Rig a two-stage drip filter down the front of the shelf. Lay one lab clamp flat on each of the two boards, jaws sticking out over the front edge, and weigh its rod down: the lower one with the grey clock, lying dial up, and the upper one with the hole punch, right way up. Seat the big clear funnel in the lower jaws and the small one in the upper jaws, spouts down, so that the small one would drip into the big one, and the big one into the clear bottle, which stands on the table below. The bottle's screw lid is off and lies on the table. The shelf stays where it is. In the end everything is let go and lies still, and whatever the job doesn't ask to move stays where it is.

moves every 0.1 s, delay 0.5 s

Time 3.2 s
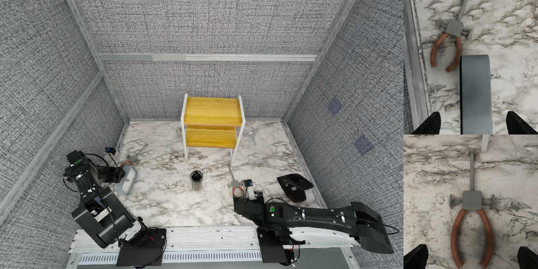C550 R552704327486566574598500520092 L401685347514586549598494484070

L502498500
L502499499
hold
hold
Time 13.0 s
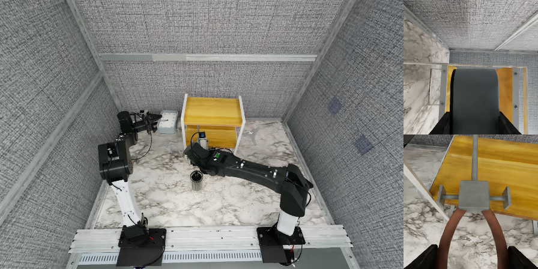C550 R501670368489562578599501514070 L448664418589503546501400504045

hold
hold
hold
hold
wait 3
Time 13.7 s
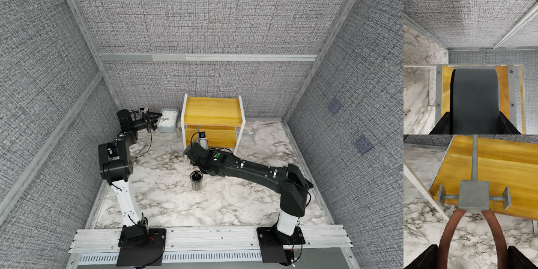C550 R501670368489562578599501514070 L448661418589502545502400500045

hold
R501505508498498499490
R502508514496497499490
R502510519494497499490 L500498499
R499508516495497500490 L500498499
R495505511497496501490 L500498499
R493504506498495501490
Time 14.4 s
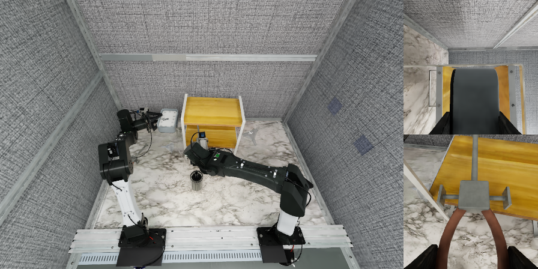C550 R501670368489562578599501514071 L448661418589502545502400500045

R493504506498496502490
R494504506498497502490
R495505506499497502490
R494505505500497502490
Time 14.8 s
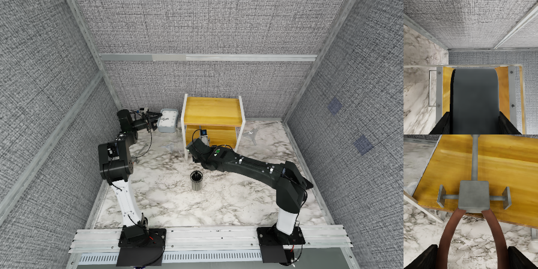C550 R503674373491565575599499513071 L448661418589502546502400500045

R494506505500498503490
R496508504
R497509503
R498508502
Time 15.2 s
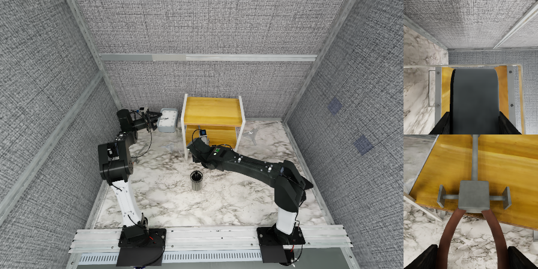C550 R503676374490567573599498515071 L448660418589502546502400499045

R498506502
R498505501
R498505501
R499504501
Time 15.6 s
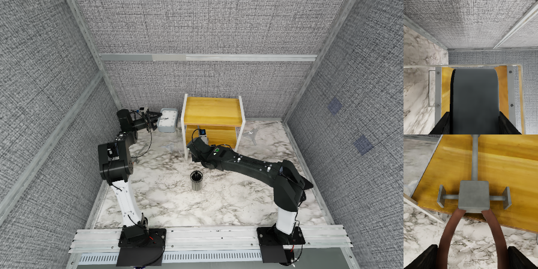C550 R502676375489566574599500516071 L448660418589502546502400499045

R499503501
R499502500
hold
hold
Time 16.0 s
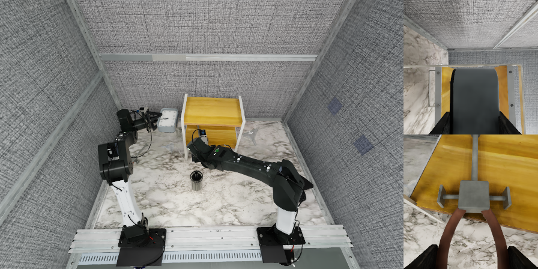C550 R502677375488567574599500516071 L448660418589502546502400499045

hold
hold
R500501499500499499522
R500501499500499499522
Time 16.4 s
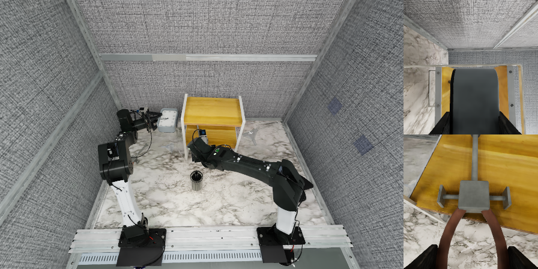C550 R502678375487567573599501516071 L448660418589502546502400499045

R500501499500500499520
R501502499
R502502498
R502502499
R501492488 L509499496
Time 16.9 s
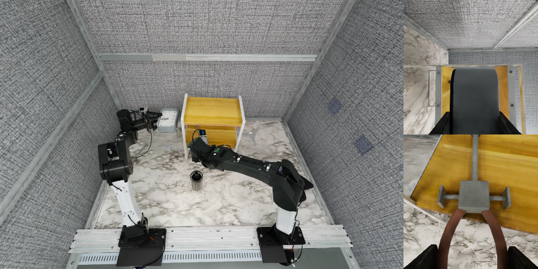C550 R501678376487566574599501517081 L448660418589502546502400500045

R501482478 L519497492
R515475476500498499500 L529497492
R526465477502497500500 L537494495
R533461483504497502500 L533495499
R537465487504496501500 L529497501
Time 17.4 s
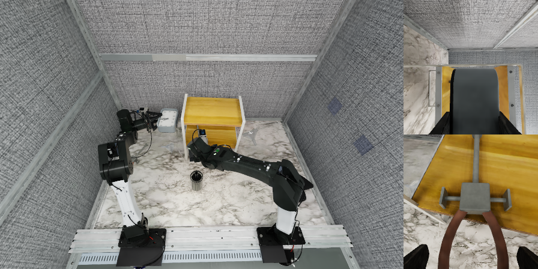C550 R501678376486566574599501517091 L448661418589502546502400500045

R540474490503494499500 L526498502501497500490
R542479490502493498500 L527498502501496499490
R528482493502494500500 L520496502502497499490
R526484494502493501500 L523495502503497499490
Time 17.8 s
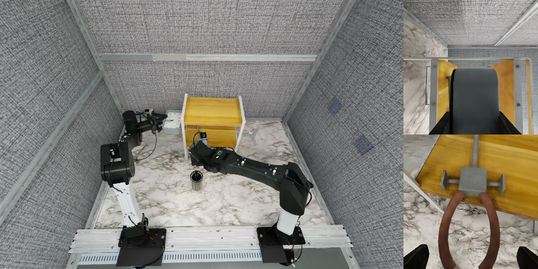C550 R505674369486568572598499520091 L457661415590502544502400501045

R530490494502492500500 L525495502503497500490
R534494494501492500500 L527495502502497500490
R535496497502493500486 L532494500502498500490
R532499500503492501486 L532495501503498499490
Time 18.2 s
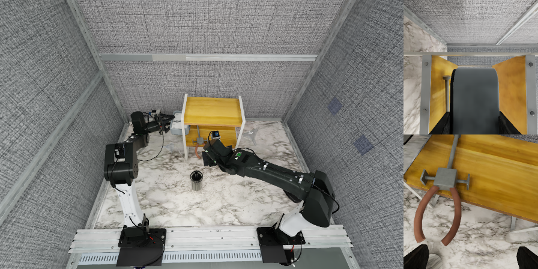C550 R517669366485567573597497523091 L465661414589503545503400502045

R530505501502493501492 L529496501502497499490
R528510502502493500488 L520498502502496499490
R525511504502492501488 L511500502502496499490
R525513505502492501493 L504501502503495499490
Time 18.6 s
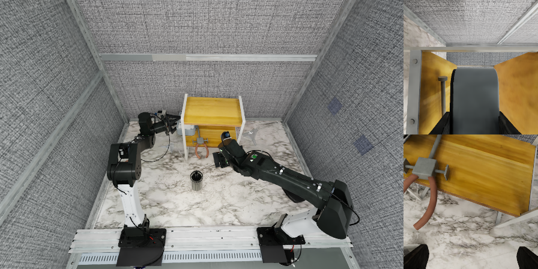C550 R528668364484567572596494527091 L474662414589503545502400502045

R515505505503493502500 L501498502504496499490
R513503506504493502488 L502497501504497499490
R516504509505493503488 L503497500504497499490
R525510510504494502493 L503499499504497499490
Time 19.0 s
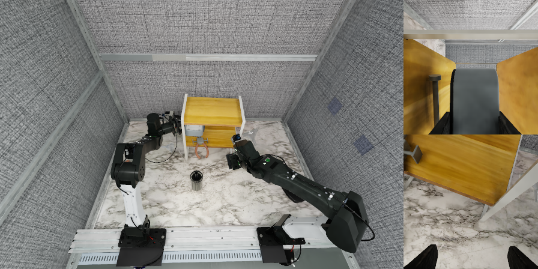C550 R543674364484569571595492530070 L484662413589503545503400502045

R516504508504494502500 L503497500504498500490
R512501511505492503490 L503497500504498500490
R514501516507492504490 L503497500505498499490
R522507519506493504494 L503499499505497499490
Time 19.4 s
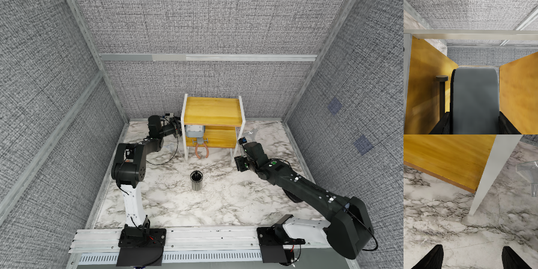C550 R552681365483571569594491533058 L484665413588504548503400503045

R523510522506493504500 L503500498505497499490
R519509526506491505500 L503500499504497499490
R517506529508490505500 L502499499504497499490
R516503532509490506500 L502498500504498499490
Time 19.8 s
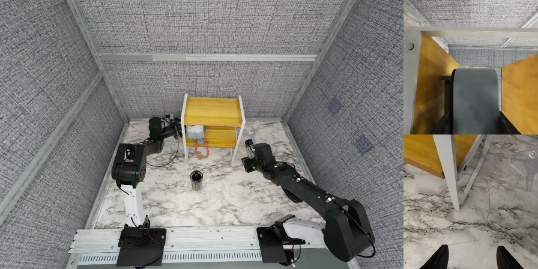C550 R561686368483571568594491534048 L485667412587504550503400504045

R515501534510490506500 L502498501503498499490
R515499536510490507500 L502497501
R507490530510491506500 L502497501
R508484535512492506500 L502497501
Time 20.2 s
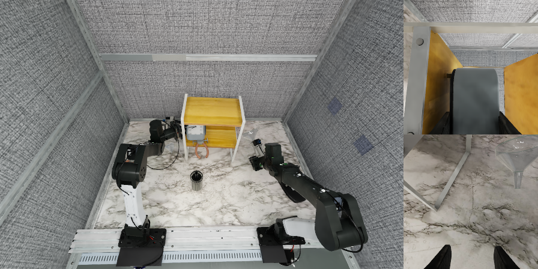C550 R571693373482571568594492533045 L485669411586504551503400503045

R510483538513492506500 L502497501
R516489541512493506500 L502498501
R512490532510493505500 L501498501
R508488528510493504500
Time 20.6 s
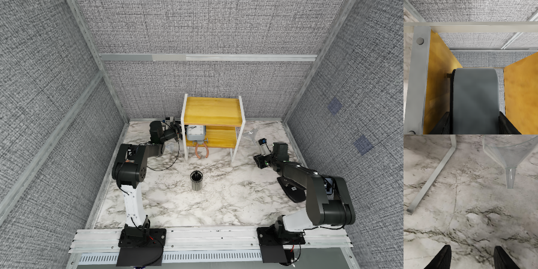C550 R582702381476570567593497536045 L485669411585503553502400502045

R505486525510493504500
R506487525509494504500
R506489522508495504500
R504488519508495503500
